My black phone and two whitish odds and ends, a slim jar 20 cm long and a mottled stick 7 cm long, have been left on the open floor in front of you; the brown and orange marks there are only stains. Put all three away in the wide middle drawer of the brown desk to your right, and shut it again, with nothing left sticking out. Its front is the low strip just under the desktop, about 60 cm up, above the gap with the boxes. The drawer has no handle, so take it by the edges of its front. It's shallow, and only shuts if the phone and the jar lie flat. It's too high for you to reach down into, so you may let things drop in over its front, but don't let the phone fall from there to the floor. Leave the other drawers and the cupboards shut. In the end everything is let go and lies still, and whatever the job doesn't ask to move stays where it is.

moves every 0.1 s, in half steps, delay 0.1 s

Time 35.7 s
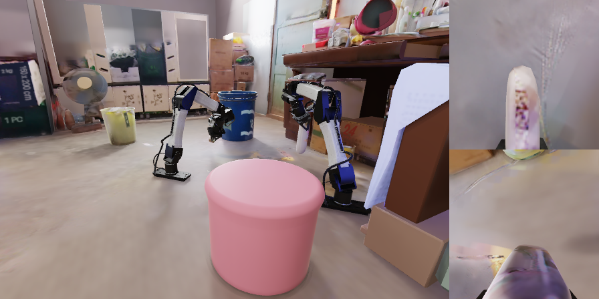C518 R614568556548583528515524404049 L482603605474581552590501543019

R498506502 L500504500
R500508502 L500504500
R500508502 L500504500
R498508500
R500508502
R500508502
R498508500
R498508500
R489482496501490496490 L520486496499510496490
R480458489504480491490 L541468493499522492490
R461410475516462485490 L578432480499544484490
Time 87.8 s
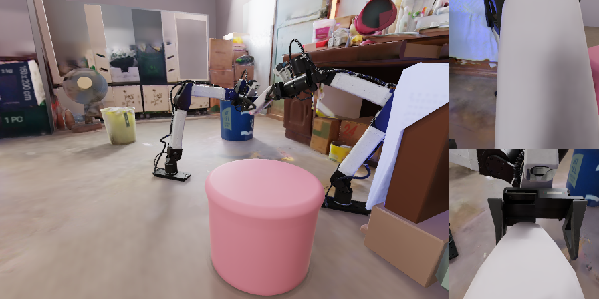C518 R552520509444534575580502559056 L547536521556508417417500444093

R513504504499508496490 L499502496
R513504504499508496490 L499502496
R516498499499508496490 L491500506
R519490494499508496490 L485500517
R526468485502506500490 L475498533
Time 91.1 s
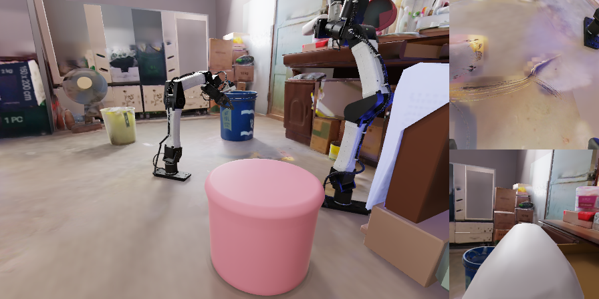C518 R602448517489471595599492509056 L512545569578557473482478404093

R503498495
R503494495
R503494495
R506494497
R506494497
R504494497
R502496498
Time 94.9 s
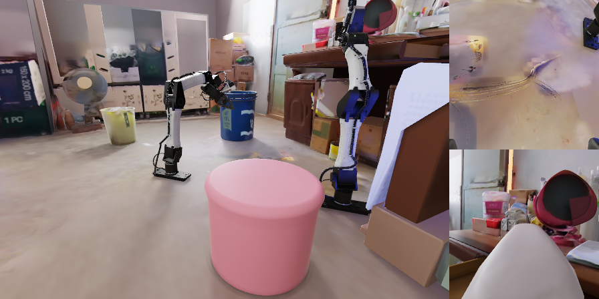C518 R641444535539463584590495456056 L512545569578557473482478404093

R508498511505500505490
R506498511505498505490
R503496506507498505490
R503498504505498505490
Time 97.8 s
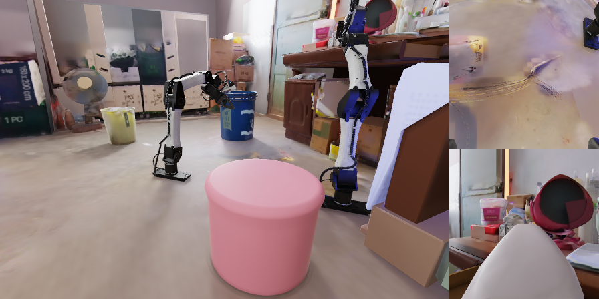C518 R643443535540460582590499456058 L513545569578556473482479404093

R500510510496500501533
R502512510
R502512510
R504512509
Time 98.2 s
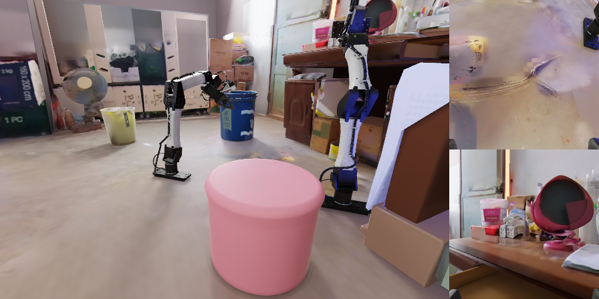C518 R643443535540459582590499456094 L513545569578556473482479404093

R502512510
R482502493
R465490474502500498500
R433484445
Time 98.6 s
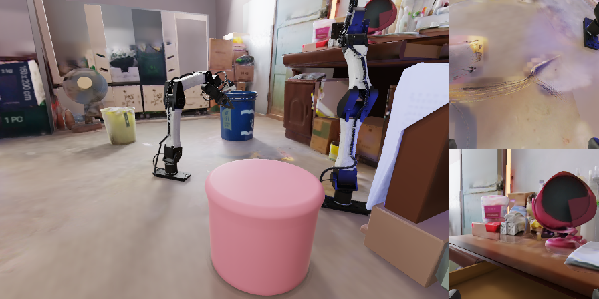C518 R641444537539461583590499457094 L513545569578556473482479404093

R416480420501502496500
R407484393498500502460
R418492381497500507460
R433534398482500511460
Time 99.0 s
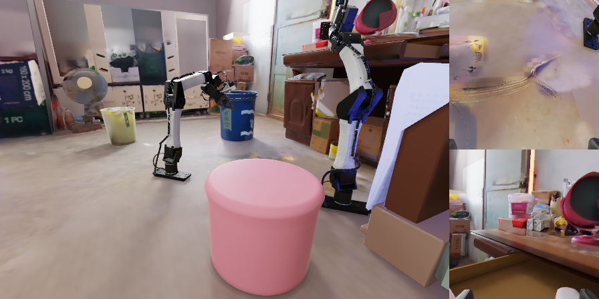C518 R621444531529463588595496468065 L513545569578556473482479404093

R442572425468502514460
R470604446460510513460
R491630459455518510474
R537636457459530507492
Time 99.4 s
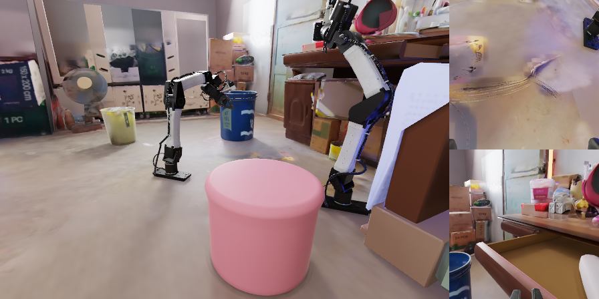C518 R606453519522475594597499477004 L513545569578556473482479404093

R570622447467536510500
R586588446480538512500
R582560449488532512500
R557538465494522509500
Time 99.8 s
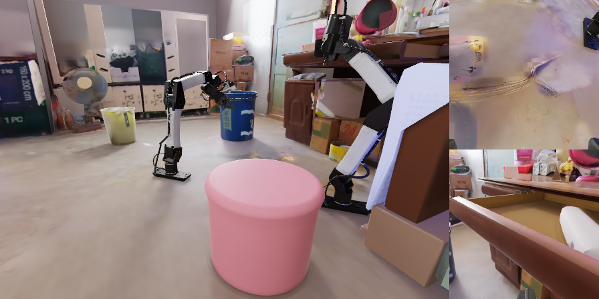C518 R612470514535490593594497465000 L513545569578556473482479404093

R533526482494516503500
R519520491494510499500
R515516493494508499500
R517510491496508499500
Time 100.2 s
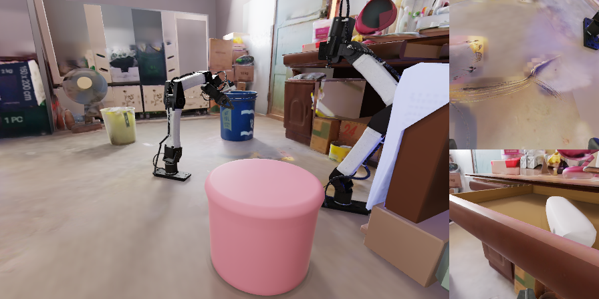C518 R616473512539492592592499461000 L513545569578556473482479404093

R517510491496508499500
R515508491496506499500
R511506492
R507504495
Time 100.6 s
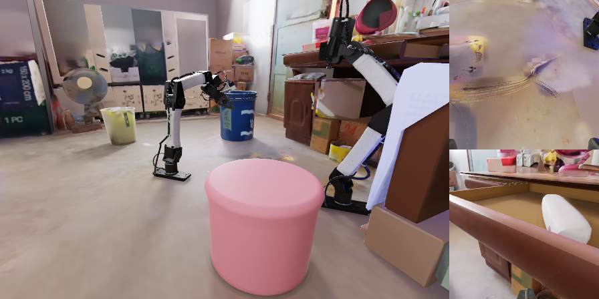C518 R617474511541493591591498459000 L513545569578556473482479404093

R505500495
R504498497
R502496498
hold
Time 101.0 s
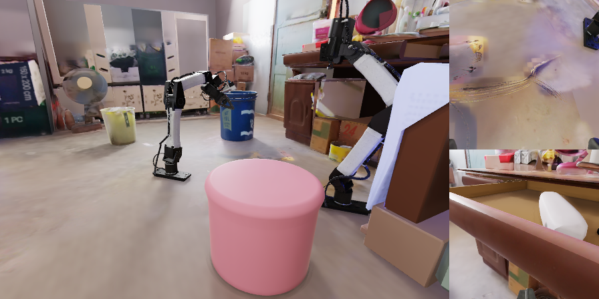C518 R618474511542494591591497458000 L513545569578556473482479404093

hold
hold
hold
hold
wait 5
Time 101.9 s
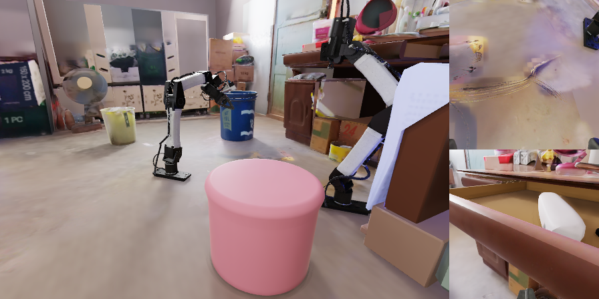C518 R618474510542494591591498458000 L513545569578556473482479404093

hold
R508500499
R518500497500502500500
R537500491500506500500
R550500487500506500500
R561500489500512500500
R562500493500514500500
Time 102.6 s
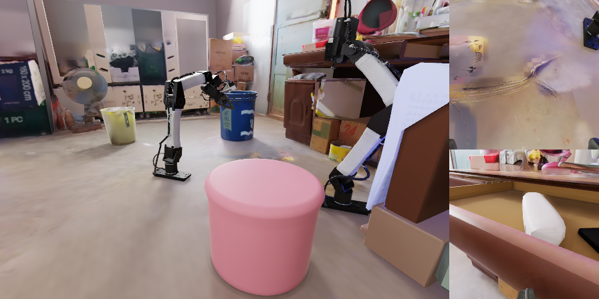C518 R626474509549494587587498450000 L513545569578556473482479404093

R561502511500524500500
R571504520498538500500
R578502527500548500500
R577500535500552500500
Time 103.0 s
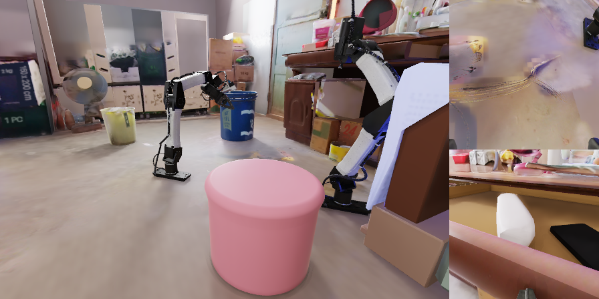C518 R637473509561494579579498438000 L513545569578556473482479404093

R572500536502550500500
R567500533502548500500
R551498523504536499500
R541494515504530499500
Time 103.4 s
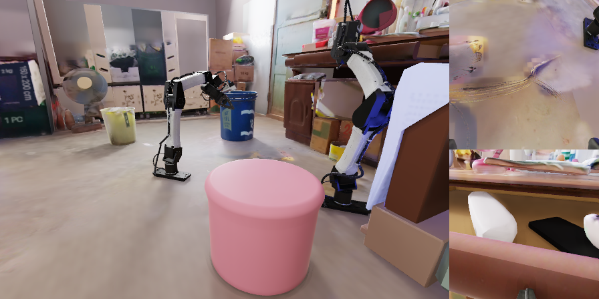C518 R648474514579495561561498421000 L513545569578556473482479404093

R524496512502518500500
R515492503504512499500
R508492501504506499500
R508492499504506499500
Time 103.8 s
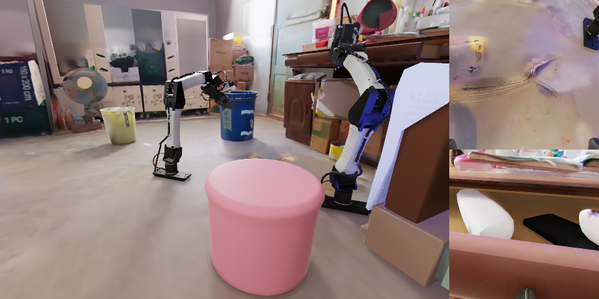C518 R651475517583495555555497417000 L513545569578556473482479404093

R508492499504506499500
R508492499504506499500
R506492499504506499500
R506492499504504499500
R504494499
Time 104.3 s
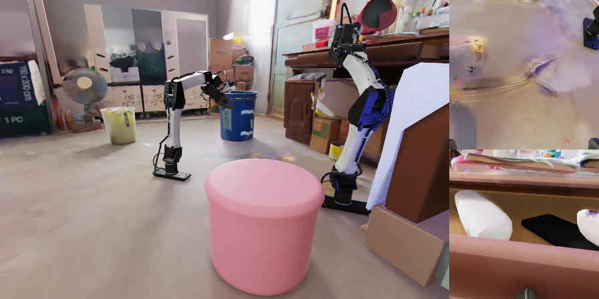C518 R652475517584495554554498416000 L513545569578556473482479404093

R502496500
hold
hold
R496502503
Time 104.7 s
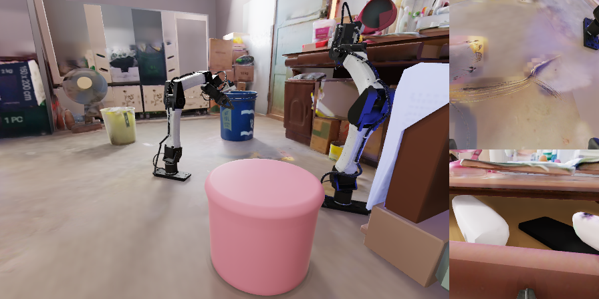C518 R653474516585494552553499415000 L513545569578556473482479404093

R496504503
R496504503
R498504502
R498502502
R498502502
R498502502
R498504502
R498502502
R498502502
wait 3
R505502505
R514502508
R529502515
R543502523498498500500
R556504530500494500500
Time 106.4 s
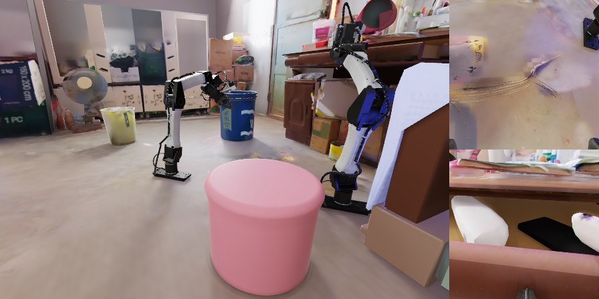C518 R655474517585494552552498415000 L513545569578556473482479404093

R563504535500492500500
R569504542500488502500
R572504548503486504500
R572506552503484504500
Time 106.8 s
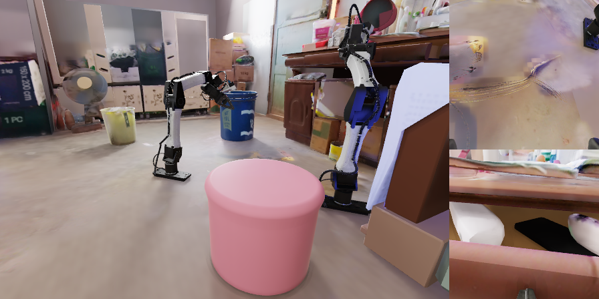C518 R667474521585494552552496415000 L513545569578556473482479404093

R570506550503484504500
R562508550503484504500
R559508546503484504500
R548508540503486504500
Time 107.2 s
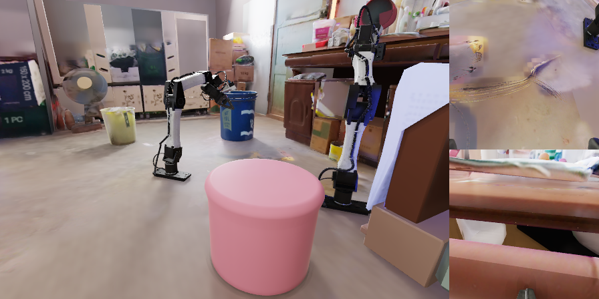C518 R679474526583494555555497416000 L513545569578556473482479404093

R541508537503488504500
R535508534503488504500
R530508533503490506500
R524508530503490506500
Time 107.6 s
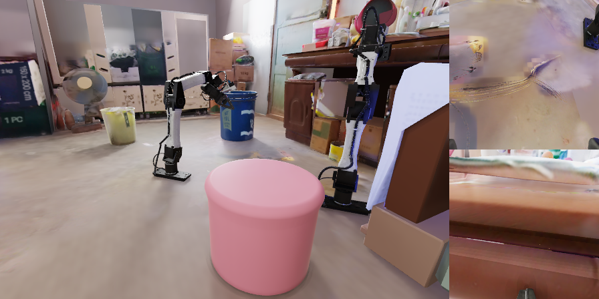C518 R686474530582494557557497418000 L513545569578556473482479404093

R519510527503492506500
R516514521503494504500
R516514521503494504500
R516514521503496504500
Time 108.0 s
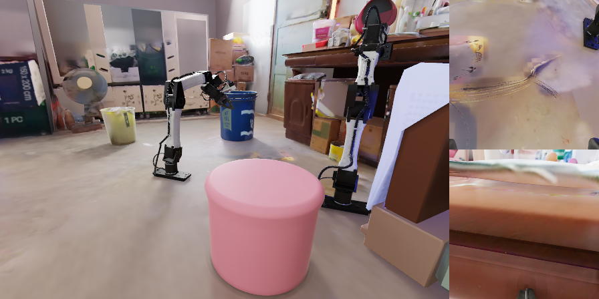C518 R687473530580494559559497419000 L513545569578556473482479404093

R518514521503496504500
R501514514503496504500
R485514509503494504500
R454514494501490504540
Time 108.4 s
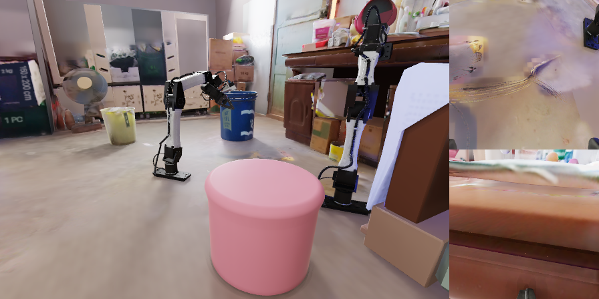C518 R687474531580494560560497420000 L513545569578556473482479404093

R425510479503488504540
R401496461507488503540
R392482440510490500540
R415478434510496500540
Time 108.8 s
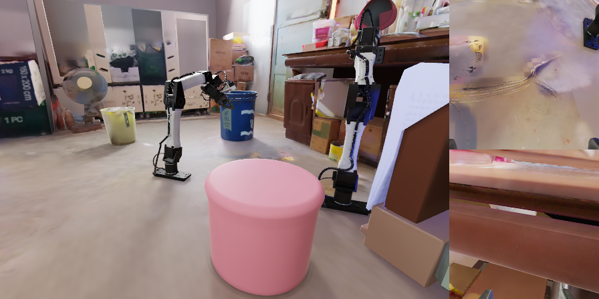C518 R676477531575498566566495425056 L513545569578556473482479404093

R441490444508500501528
R476504468503504504512
R494516489499506504505
R502516498499506504500
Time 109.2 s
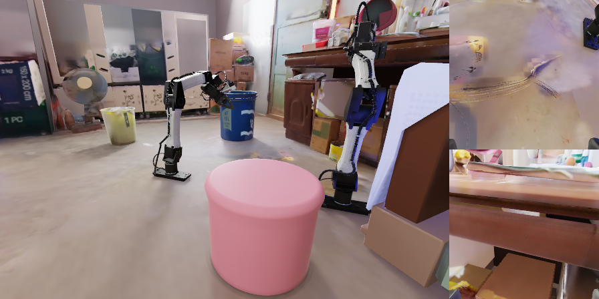C518 R665473523573493568568498427094 L513545569578556473482479404093

R500514500
R500514502
R500512500
R500508500
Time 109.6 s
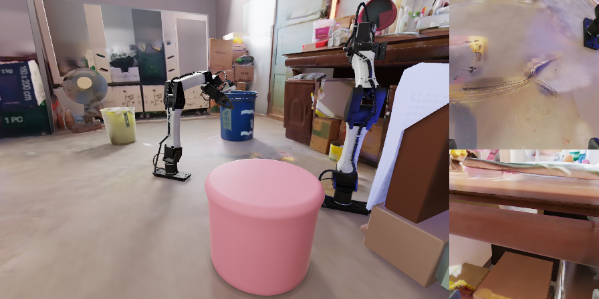C518 R666474523574494567567497426094 L513545569578556473482479404093

hold
R497496494
R499496494
R499496494
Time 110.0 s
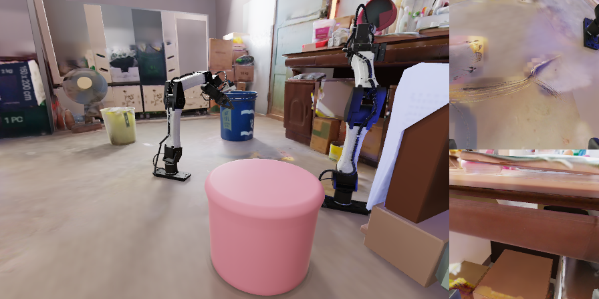C518 R666475523575495566566498425094 L513545569578556473482479404093

R499496496
R499498496
hold
hold
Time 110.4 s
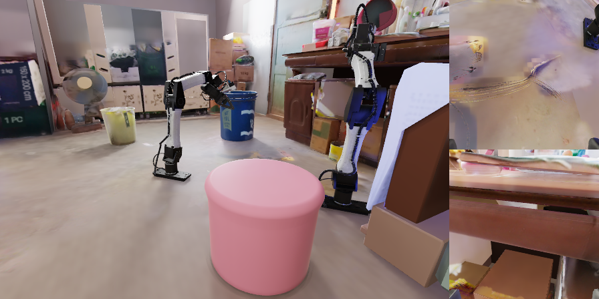C518 R666475523575495566566499425094 L513545569578556473482479404093

hold
hold
hold
hold
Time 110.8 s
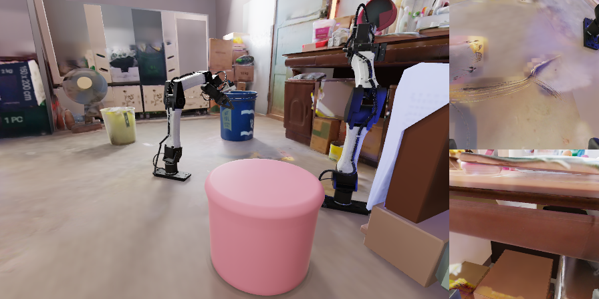C518 R665475522575495566566499425094 L513545569578556473482479404093

hold
hold
hold
hold
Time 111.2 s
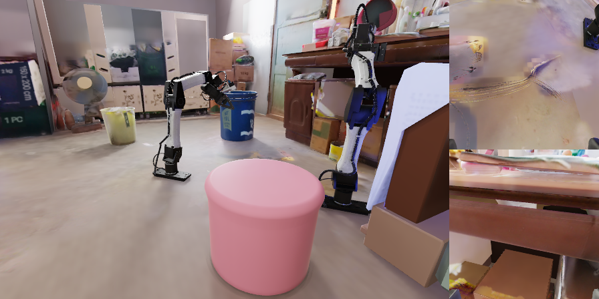C518 R665475523575495566566499425094 L513545569578556473482479404093

hold
hold
hold
hold
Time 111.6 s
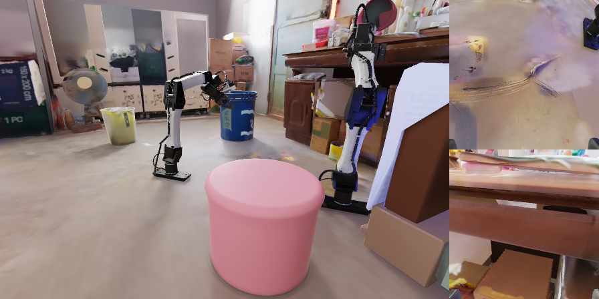C518 R665475523575495566566499425094 L513545569578556473482479404093

done
